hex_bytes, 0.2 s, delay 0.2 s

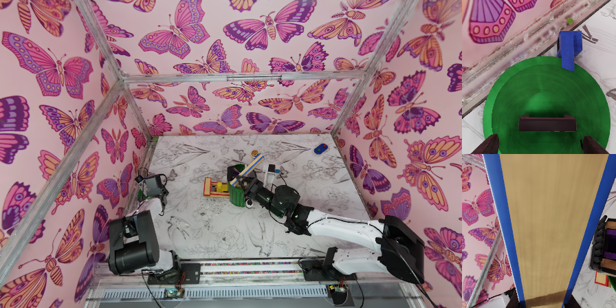R 28 617 370, -75 2 66, 27 92 27, 31. L -389 837 420, -51 72 47, 66 -2 75, 71. Camera 888, -1 78 62, 100 1 0

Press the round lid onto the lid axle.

800800800800800800FFF8048027FE81280F8003D7
